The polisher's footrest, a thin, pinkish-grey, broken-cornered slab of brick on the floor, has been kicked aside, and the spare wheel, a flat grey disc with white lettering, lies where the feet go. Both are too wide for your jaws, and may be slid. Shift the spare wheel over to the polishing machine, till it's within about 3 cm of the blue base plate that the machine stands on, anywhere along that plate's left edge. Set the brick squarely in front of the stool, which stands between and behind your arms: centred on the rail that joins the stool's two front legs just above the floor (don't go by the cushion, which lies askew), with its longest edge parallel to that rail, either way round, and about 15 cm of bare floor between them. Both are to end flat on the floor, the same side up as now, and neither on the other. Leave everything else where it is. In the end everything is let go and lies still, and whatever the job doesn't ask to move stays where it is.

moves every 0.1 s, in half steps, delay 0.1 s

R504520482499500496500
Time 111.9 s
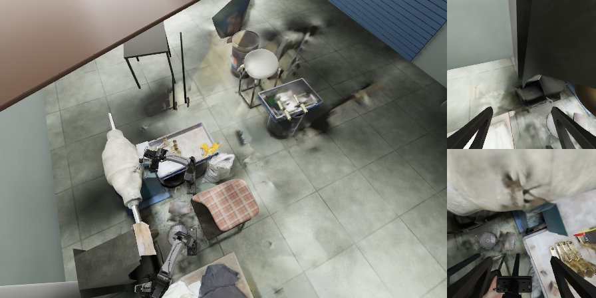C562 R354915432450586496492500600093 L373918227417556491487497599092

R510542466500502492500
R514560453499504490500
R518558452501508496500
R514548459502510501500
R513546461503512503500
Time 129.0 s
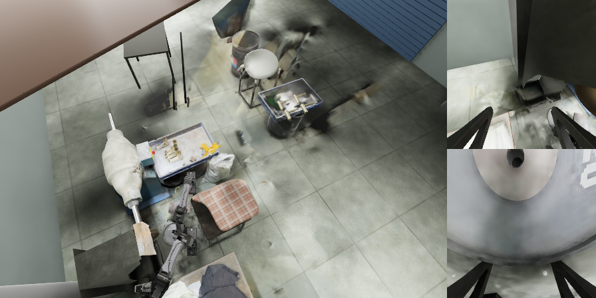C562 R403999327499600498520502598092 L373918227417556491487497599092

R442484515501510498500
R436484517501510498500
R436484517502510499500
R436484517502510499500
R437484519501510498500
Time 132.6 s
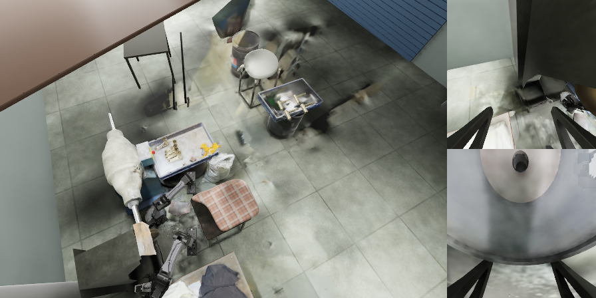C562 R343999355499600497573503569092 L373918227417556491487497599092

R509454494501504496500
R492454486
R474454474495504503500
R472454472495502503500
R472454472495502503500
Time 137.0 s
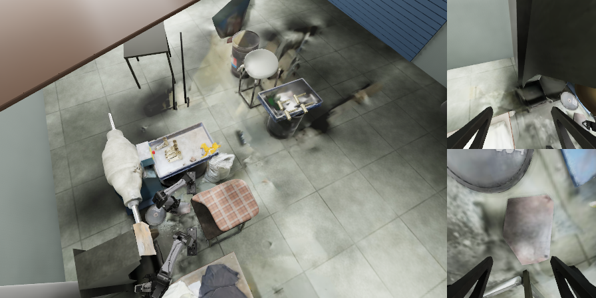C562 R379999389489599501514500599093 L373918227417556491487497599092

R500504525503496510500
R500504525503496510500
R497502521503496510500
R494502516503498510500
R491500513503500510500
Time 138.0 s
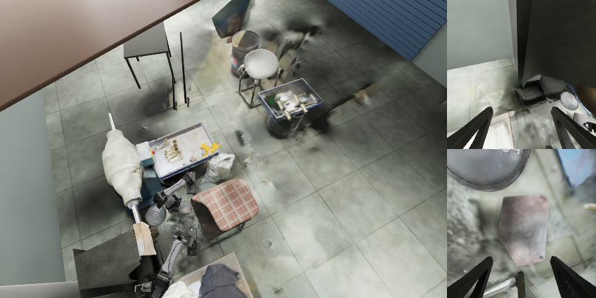C562 R380999392486599502511500599093 L373918227417556491487497599092

R497498503
hold
hold
hold
hold
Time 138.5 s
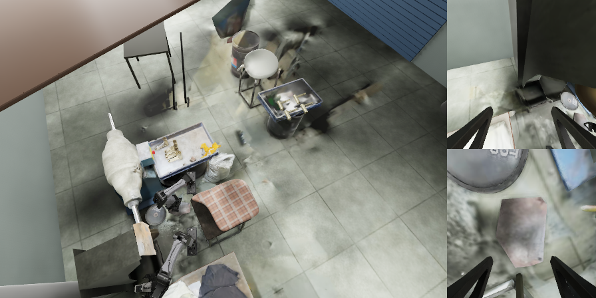C562 R379999393484599503511499599093 L373918227417556491487497599092

hold
R508512514493500498500
R518524530488498495500
R527540540481496491500
R534548536474492488500
R522546513468488490500
R509542494465486493500
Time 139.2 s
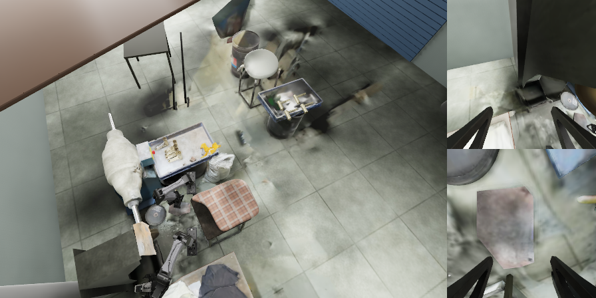C562 R385999404490599500514502599093 L373918227417556491487497599092

R491536473464484497500
R481534466465486499500
R485532467472486497500
R490532470478488495500
R497522472484490494500
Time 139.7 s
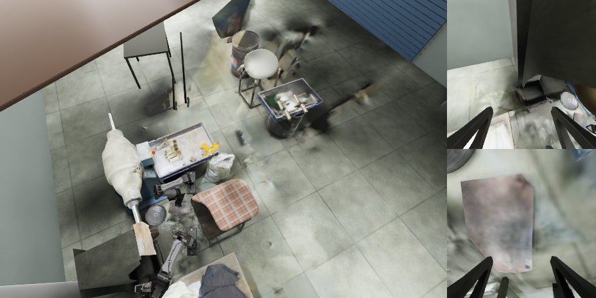C562 R385999406493599487511514598093 L373918227417556491487497599092

R503520479487492491500
R510518483491494488500
R510520485491496488500
R513520486491496488500
R515520488491498488500
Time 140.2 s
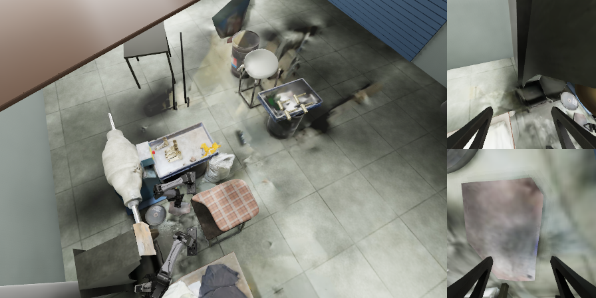C562 R383999404494598484508517598093 L373918227417556491487497599092

R513516486493498489500
R513514486492498492500
R509514485492498492500
R509512485492498494500
R508508483492498494500
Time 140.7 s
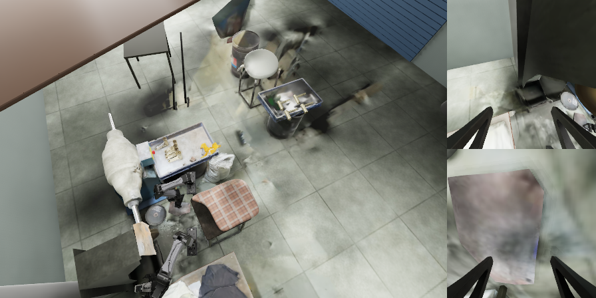C562 R384999404496599484508517598093 L373918227417556491487497599092

R508504483492498494500
R506504484492498494500
R506504484492498494500
R506502484492498494500
R507502486492498494500
R508500492495500495500
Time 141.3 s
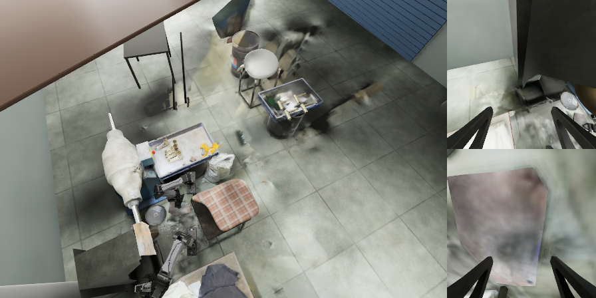C562 R384999403497598482508518598093 L373918227417556491487497599092

R505500495
R504500499
hold
hold
hold
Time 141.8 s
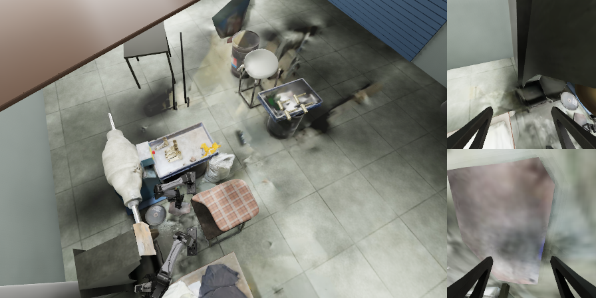C562 R385999403499598480508520598093 L373918227417556491487497599092

hold
R493500481
R488498462498502501500
R484496455494502500500
R480490456487506499500
R477486446483510498500
R472484427479512499500
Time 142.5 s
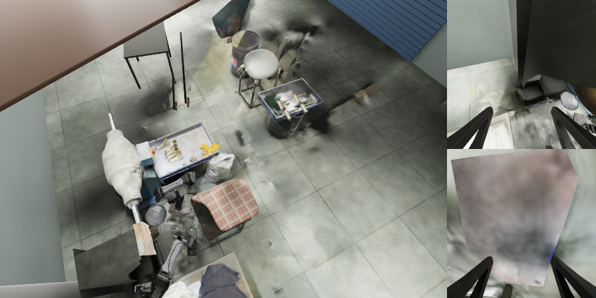C562 R385999399500598480507520598093 L373918227417556491487497599092

R471482415480510501500
R467480407480510503500
R461478409481510505500
R455478408481512507500
R448476406482512509500
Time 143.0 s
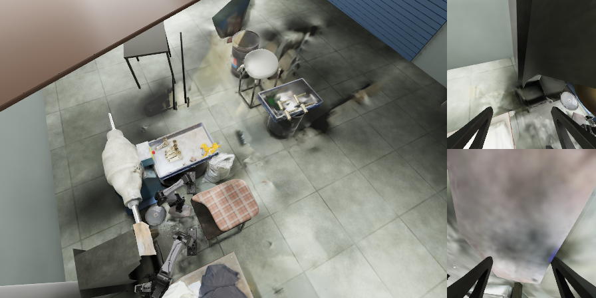C562 R389999392504598479511520597093 L373918227417556491487497599092

R445474401482512511500
R442472399482510511500
R439470396483510513500
R437470395483510515500
R433470389481510515500
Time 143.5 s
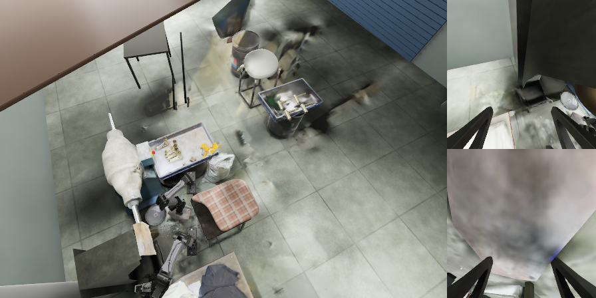C562 R391999386506598480515518597093 L373918227417556491487497599092

R430468386480510518500
R428466385480512518500
R427464381478510520500
R426464377478510520500
R425464375478510520500
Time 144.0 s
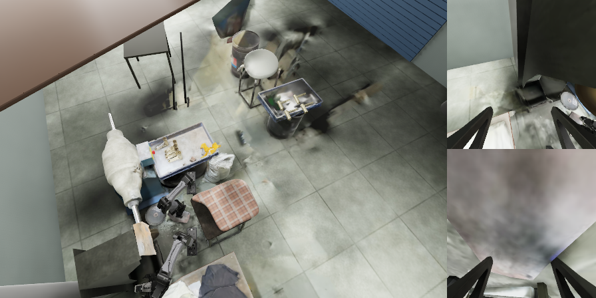C562 R392999379507598482519517597093 L373918227417556491487497599092

R425462373478510520500
R424462384477508523500
R423460380475508523500
R422458376475508523500
R422458384475508523500
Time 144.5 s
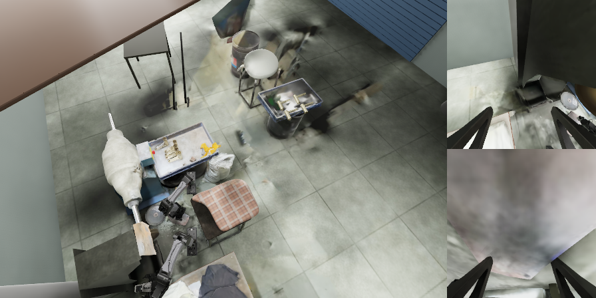C562 R392999373507598484522515596093 L373918227417556491487497599092

R423458388473506524500
R421456380473506524500
R422458386473504524500
R422458386473504524500
R422454376471504524500
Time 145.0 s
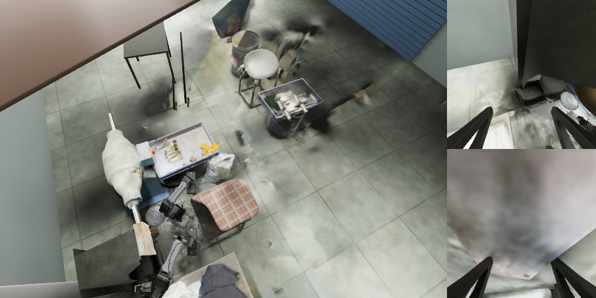C562 R392999370506599485524513596093 L373918227417556491487497599092

R420454378471504524500
R421454380469502525500
R420454385469502525500
R422454378469504525500
R422454378469504525500
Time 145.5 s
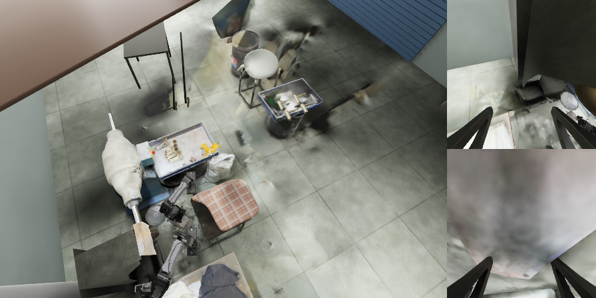C562 R392999369506599486525512596093 L373918227417556491487497599092

R423454380469504525500
R421454382469502525500
R420454387469502525500
R421454389469502525500
R420452387469502525500
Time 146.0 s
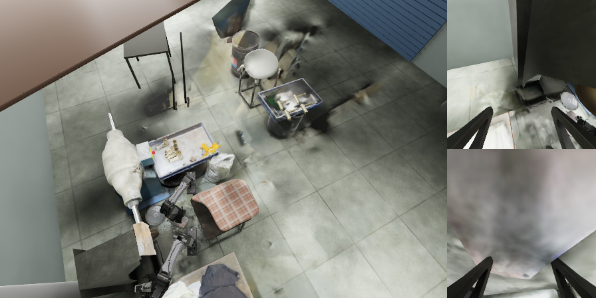C562 R392999367506599486526512596093 L373918227417556491487497599092

R425454379469502525500
R435460401475502523500
R448472435482502519500
R462482475492502517500
R472492495498502515500
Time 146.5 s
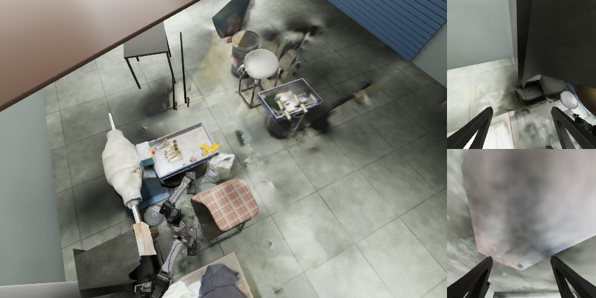C562 R387999357502597478525521595093 L373918227417556491487497599092

R474494503500502515500
R476496511502502514500
R478496510504502514500
R479496516504502514500
R481498522506502513500
R484498527506500513500
R485500531507500513500
R486500533507500513500
